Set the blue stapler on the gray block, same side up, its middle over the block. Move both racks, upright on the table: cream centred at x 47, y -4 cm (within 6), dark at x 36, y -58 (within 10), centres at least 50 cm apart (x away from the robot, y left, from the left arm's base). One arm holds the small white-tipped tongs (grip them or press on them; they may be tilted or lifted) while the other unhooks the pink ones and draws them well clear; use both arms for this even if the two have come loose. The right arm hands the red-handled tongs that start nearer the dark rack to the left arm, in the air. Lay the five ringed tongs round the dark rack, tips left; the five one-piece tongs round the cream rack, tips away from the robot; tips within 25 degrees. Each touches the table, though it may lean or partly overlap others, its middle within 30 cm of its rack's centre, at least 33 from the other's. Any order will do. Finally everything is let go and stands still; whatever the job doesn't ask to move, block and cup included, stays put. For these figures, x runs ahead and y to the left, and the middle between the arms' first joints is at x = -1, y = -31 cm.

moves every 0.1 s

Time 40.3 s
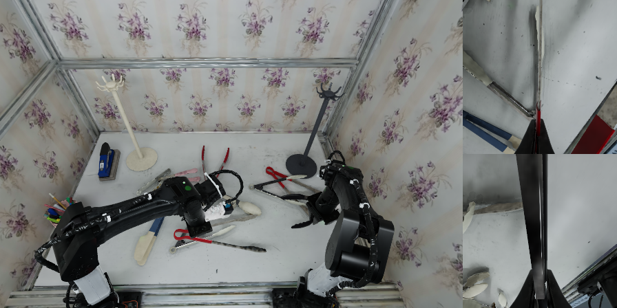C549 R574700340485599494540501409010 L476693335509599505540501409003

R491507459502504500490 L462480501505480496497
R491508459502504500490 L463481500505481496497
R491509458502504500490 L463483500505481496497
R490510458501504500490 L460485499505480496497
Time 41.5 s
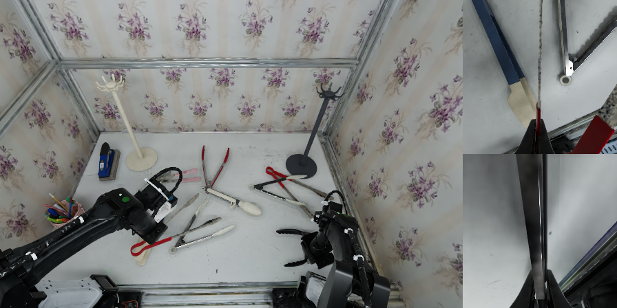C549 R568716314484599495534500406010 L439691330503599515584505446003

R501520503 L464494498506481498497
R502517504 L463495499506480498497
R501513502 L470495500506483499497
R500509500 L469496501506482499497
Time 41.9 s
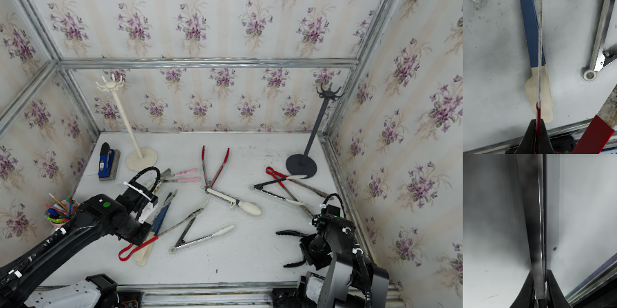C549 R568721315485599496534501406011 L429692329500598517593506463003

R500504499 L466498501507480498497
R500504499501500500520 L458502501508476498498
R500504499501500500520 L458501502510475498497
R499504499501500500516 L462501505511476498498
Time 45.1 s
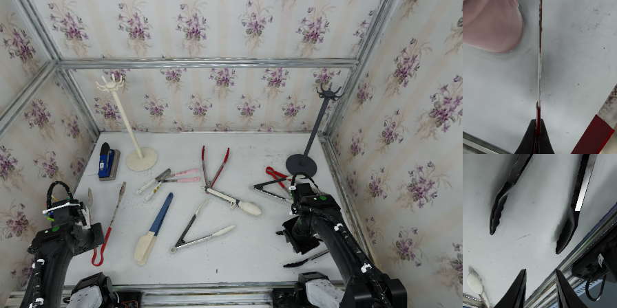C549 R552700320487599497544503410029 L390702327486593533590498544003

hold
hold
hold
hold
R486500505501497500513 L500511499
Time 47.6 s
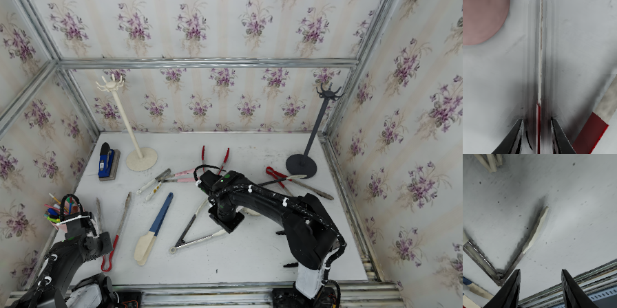C549 R498702337490599495575504434042 L389720328485592535590498544030

R475503512502494496500 L502503496
R467503516502492496500 L502503496
R477504511502493496500 L502503496
R479505509501492496500 L504490492
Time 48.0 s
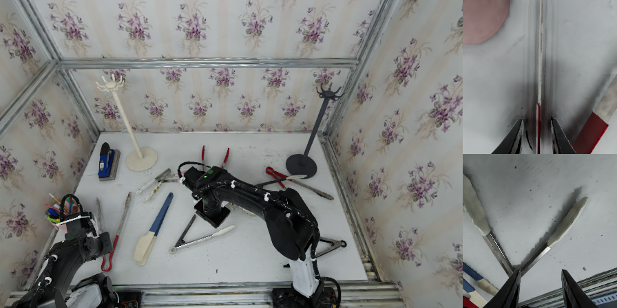C549 R487702341490599496578505438042 L389720328485592535590497544030

R478504510501491495500 L506478488
R468504515501490496500 L507465486
R478506510501491496500 L504468493
R480507508500491495500 L505470497498501500518
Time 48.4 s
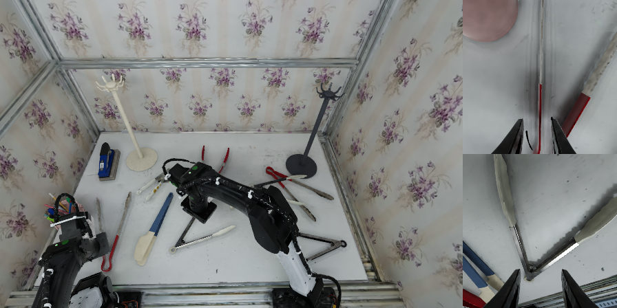C549 R476702345490599496583506444042 L391712325485592537590497544030

R479505509500491494500 L508473497495503500518
R468504515501489495500 L509469499495504500510
R480507509501491495500 L506473502497502501500
R498508501500494493500 L509478512494506502500
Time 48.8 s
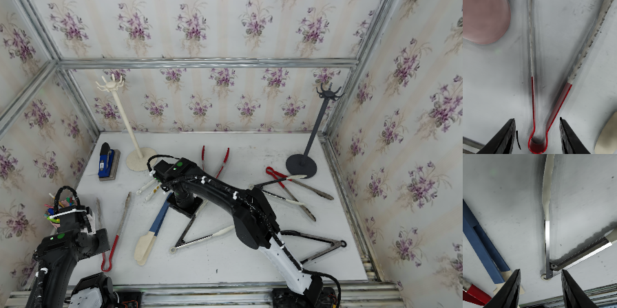C549 R465702349490599497587507451042 L394705325488593534592497539047

R511506497499497493500 L514481522490511502500
R509504500500497495500 L511483522492509502500
R506504503501498496500 L510481528494510502500
R505504504501498497500 L512481530494512503500
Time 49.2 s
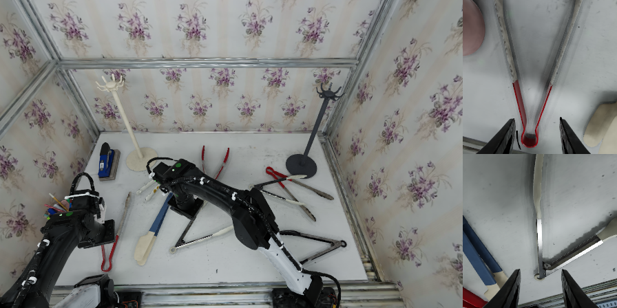C549 R467702347494600495588503452042 L399703331493597522597501526047

R504504504501498498500 L510481529495511503500
R503505502 L513482532494514502500
R502504501 L514482531492516501500
R501504501 L513482528494514501500
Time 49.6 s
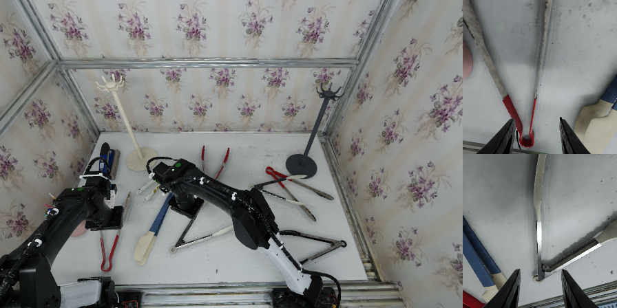C549 R467703348496600496589502454042 L403699341495599514599503512047

R501504500 L514483528494515500500
R501503500 L515484522493515499500
L516484524492516499500
L513487517495512499500
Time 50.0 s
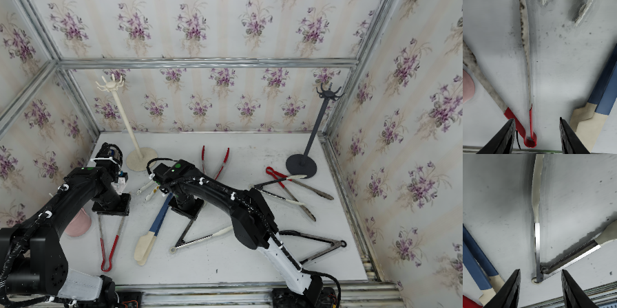C549 R468704348497600496589501454042 L406696349497600508600503499047

L511489512495510499500
L510490509495509499500
L511490512495509499500
L510490511496509499500
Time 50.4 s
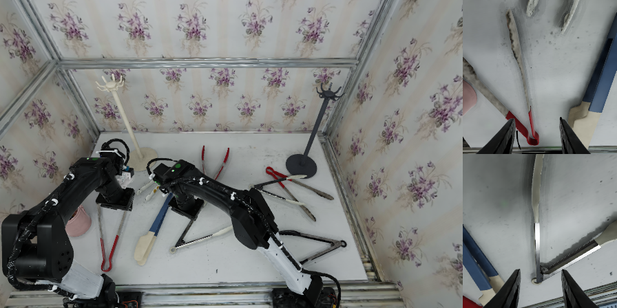C549 R468704348497600496589501454042 L409694354499600503599501490047

L510491508497508499500
L509491508497507499500
L509491508497506499500
L509492509497506498500
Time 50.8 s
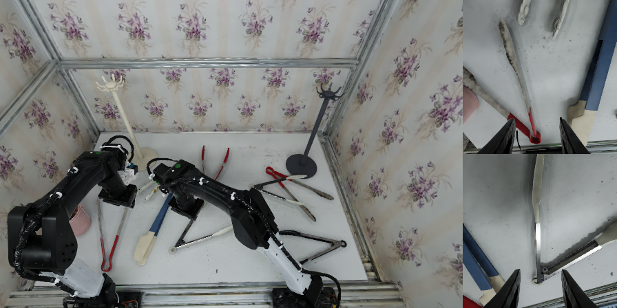C549 R468704348496600496589501454042 L410693356500600501599500485047

L508492507498505499500
L507493504498504499500
L505494502499503500500
L505495501
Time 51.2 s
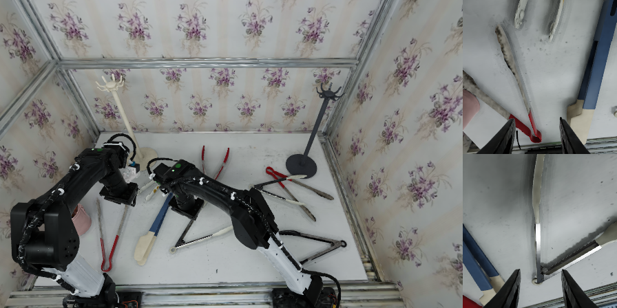C549 R468704348496600496589501454042 L411693357501600499598499482047

L504495502
L504495502
L503496502
L502497501
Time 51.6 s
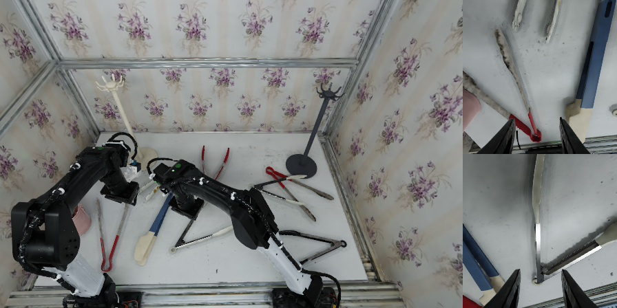C549 R468704348496600496589501454042 L412692358501600499598499480047

hold
hold
hold
hold
R498513501
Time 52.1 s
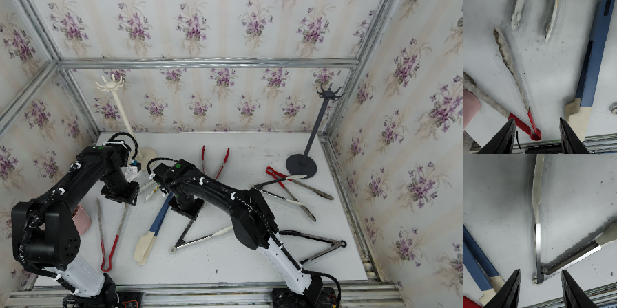C549 R468704348496600496589501454042 L412691358501600499598499480047

R497528502
R496538502
R494540504
R492536505
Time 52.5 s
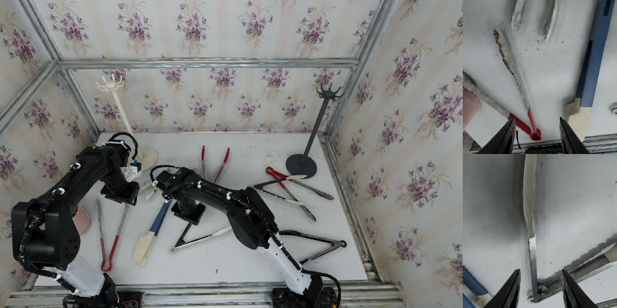C549 R469713347498600495589499454042 L412691358501600499598499480047

R492533505
R493529504
R494527503
R496520502
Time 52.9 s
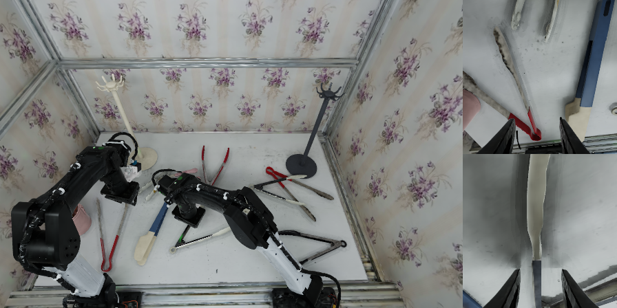C549 R467720348496600496589502454042 L412691358501600499598499480047

R497515501
R498511500500500499460
R499510500499500499460
R500510499499500498480
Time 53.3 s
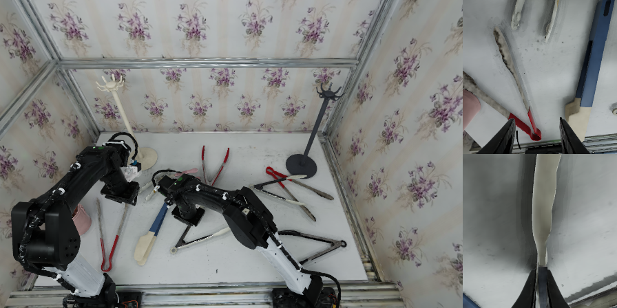C549 R467721349495600497589503454008 L412691358501600499598499480047

R500509499499500498492
R500509499499500499492
R500509499499500499492
R500509499
